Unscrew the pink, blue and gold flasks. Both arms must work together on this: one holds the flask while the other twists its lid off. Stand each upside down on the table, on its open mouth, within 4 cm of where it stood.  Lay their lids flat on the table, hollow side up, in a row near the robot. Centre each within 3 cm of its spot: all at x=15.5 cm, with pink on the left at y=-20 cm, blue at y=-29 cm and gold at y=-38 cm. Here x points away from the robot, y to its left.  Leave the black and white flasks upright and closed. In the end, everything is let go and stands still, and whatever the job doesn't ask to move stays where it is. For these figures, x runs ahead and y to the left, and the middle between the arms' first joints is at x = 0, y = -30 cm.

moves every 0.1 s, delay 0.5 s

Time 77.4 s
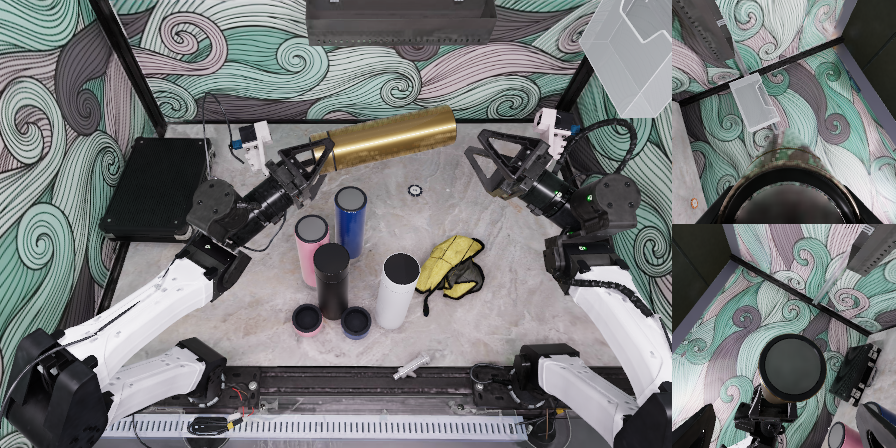C556 R549609366422476558510586549094 L494612362576474559501409458064

L501502501
L501502501
L500502501
L501503501
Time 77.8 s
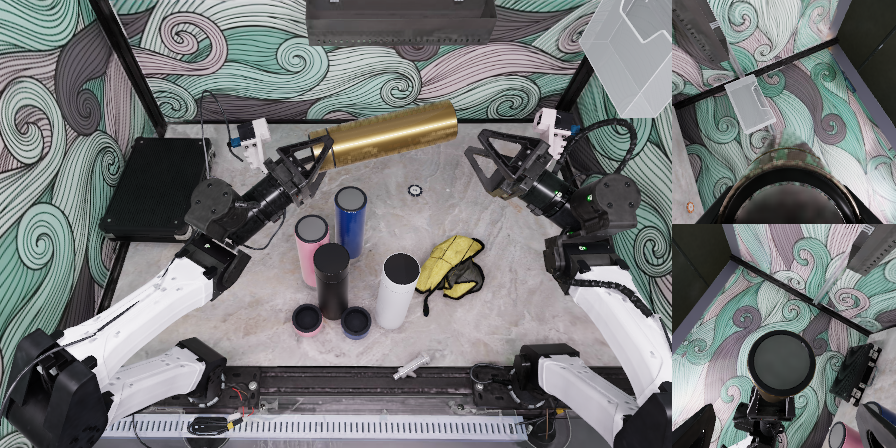C556 R549609366422476558510586549094 L494610362576472559500410457064

L501503501
L501503501
L500503501
L500502501
L500502501
R492498504499498500500 L501502501
R484495508499495500500 L501502500
R474493513498493499500
R470493517498492499500
R468493517498492498500
R469494518498492498500
R476497515499494498492
R482499511499496498492
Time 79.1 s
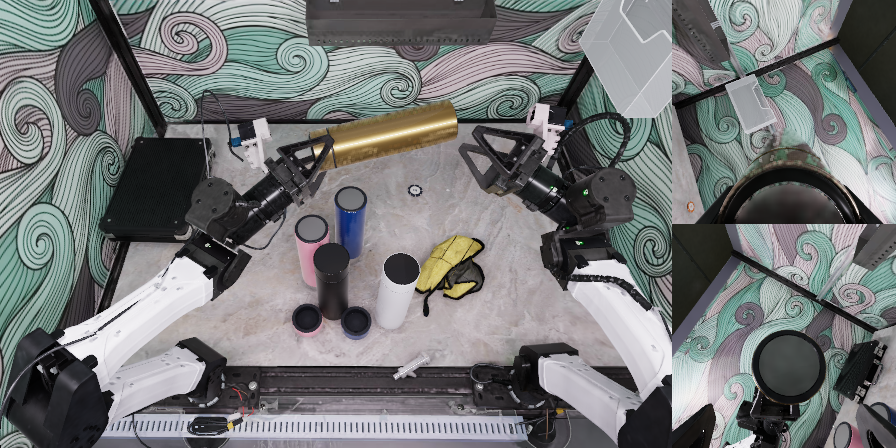C556 R544607368419477554507587549094 L494611362576473559500409458064

R491501506500499498460
R496501503501500499460
R499502502502500499477
R499501501502500499484 L500502501
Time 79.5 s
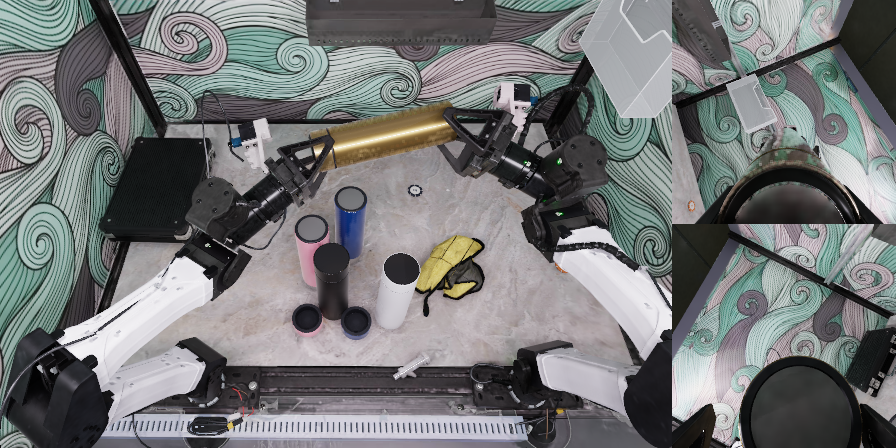C556 R533604373413479545503589546091 L495611362576473559500409458064

R500501498502499499484 L500502501500500501525
R501502496502498500484 L500502500500500501525
R501501496 L499503500506500504518
R502499495503499500490 L499509500511499509500
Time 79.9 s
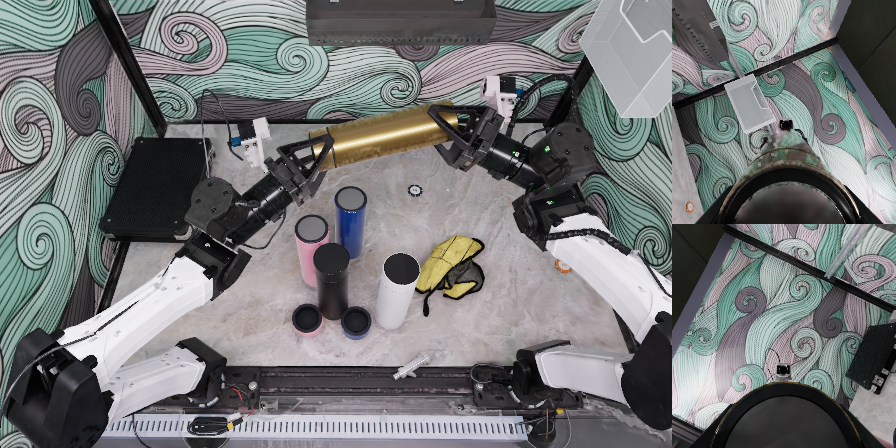C556 R531604375413480545503589545064 L494610362576472558500410457064

R502498495503499501490 L498510500520498514500
R502499496 L497511500527497517500
R502499496 L497512499533496520500
R502499496 L498514498536496522500
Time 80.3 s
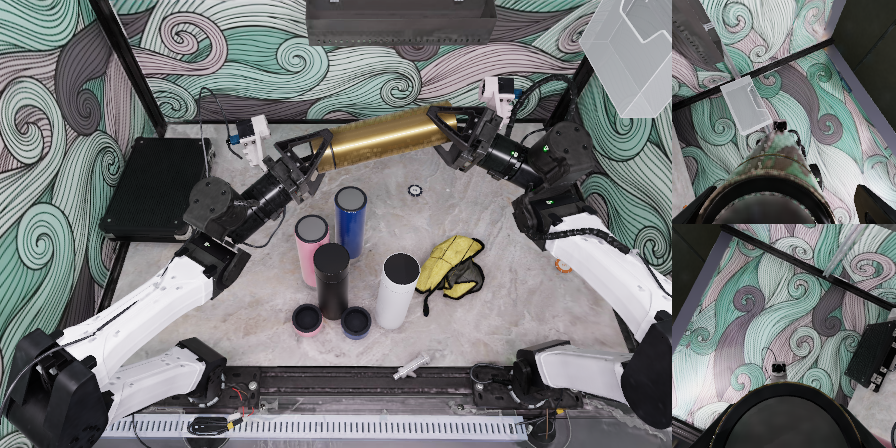C556 R531605375412481544503590544064 L494608362576470558499411455088

R501499496 L499517497539496525500
R501497497 L499518496542497527500
R501495497503500500490 L499520496543497528500
R501494497503500500490 L500522496543497529500
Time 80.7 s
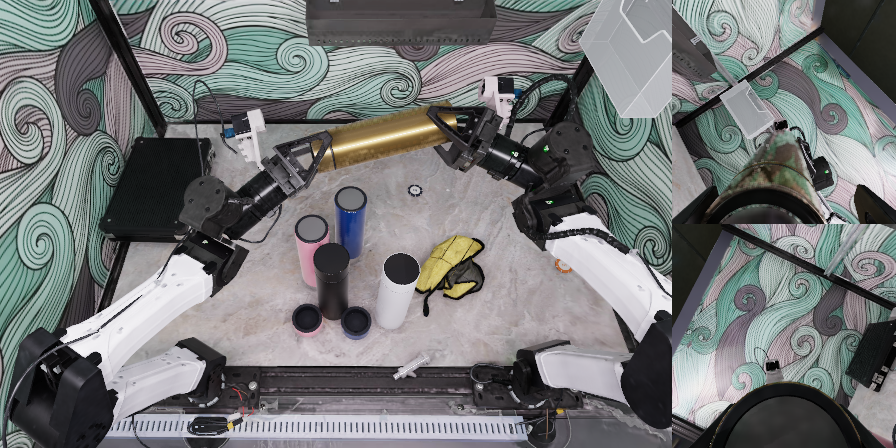C556 R531605374412481544502590544064 L493607362578466553511424435088

R501495498 L501521495543497529500
R502495498 L500519495543497529500
R502495499 L500516496542497528500
R502495499 L500517499539497527500
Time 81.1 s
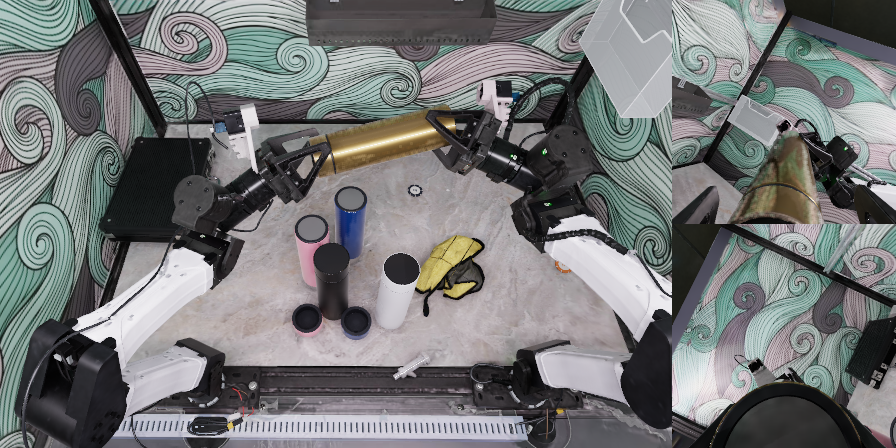C556 R531606374412481543502590544064 L490606362583463542528463412088

R501496499 L500521501534497525500
R500497499 L500525503529497524500
R500497500 L500526504523498521500
L500524504518498518500
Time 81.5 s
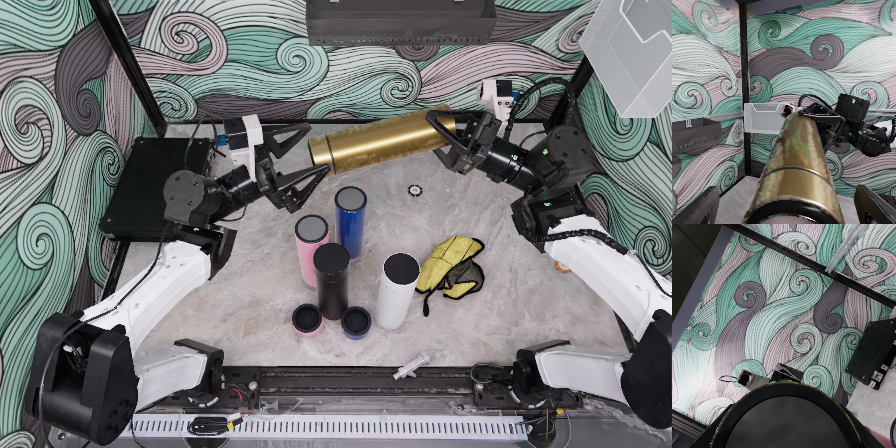C556 R531606374412481542502589545064 L489607360590468530536515408088

L499522504511498514500
L499520505506498511500
L499519506500499508500
L500518506495500505500
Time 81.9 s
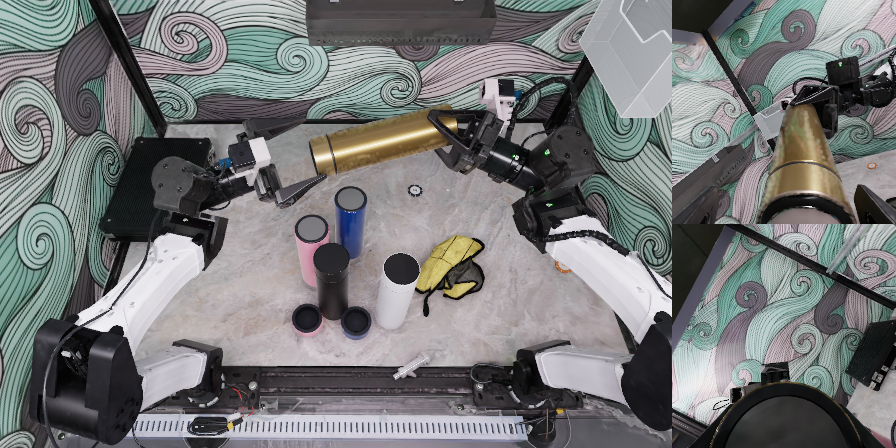C556 R531605373412480542502589546064 L488607359595477523532557425088

L500518506493500504500
L500517506491500503500
R500502501 L499517506491500502500
L499515506491499502500
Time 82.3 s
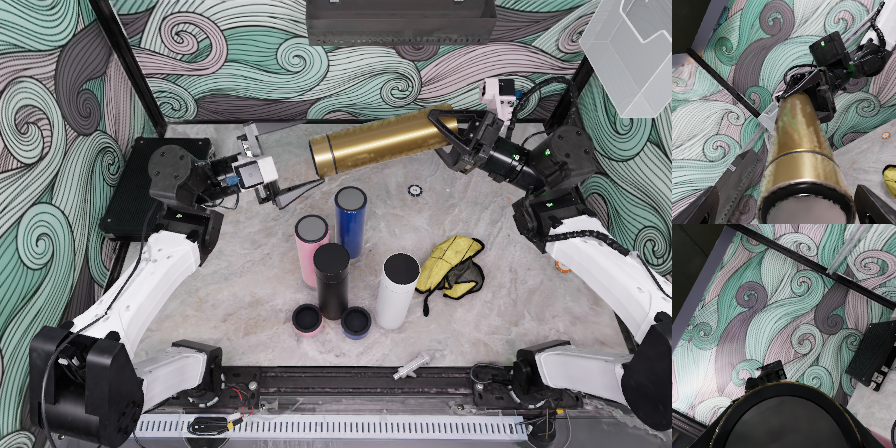C556 R531605373412480542502588547064 L488608359596482521527573437088

L500513505492500501500
R500502501 L501511504493500501500
L500509503495500501500
L500507502497500500500
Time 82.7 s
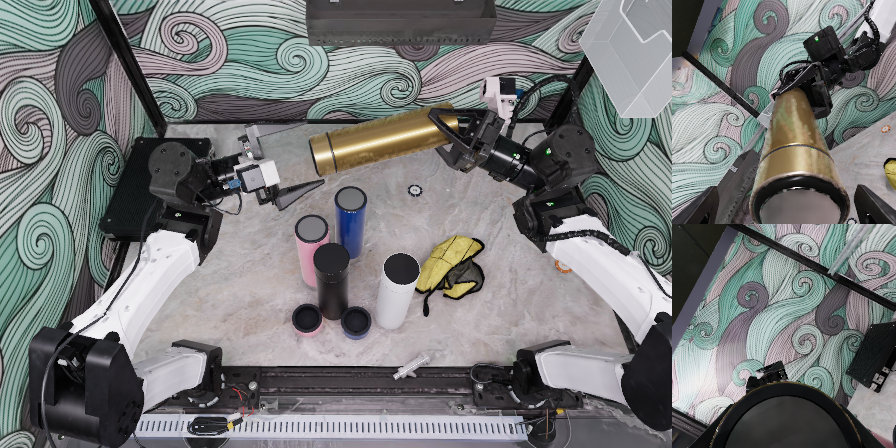C556 R531604373412480542502588547064 L488609359597484521525574437088

L500505501
L500503501
hold
L500496499
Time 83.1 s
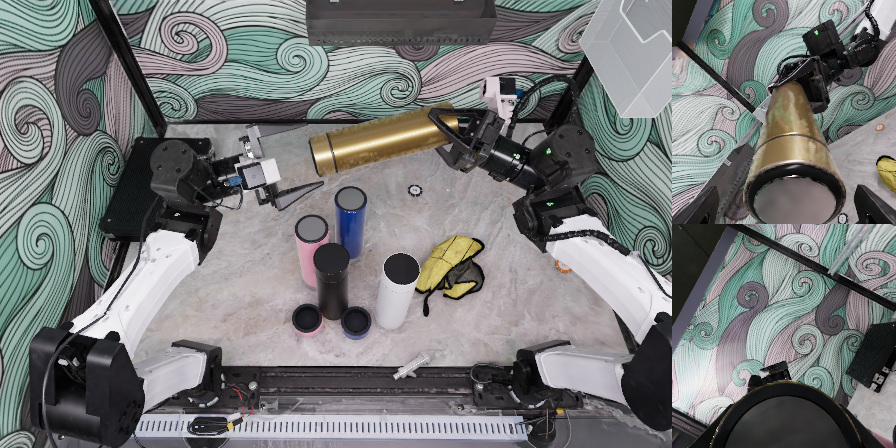C556 R531604373412480542502588547064 L488611360597486522525571434088

L500497499
L500497499
L500498499
hold
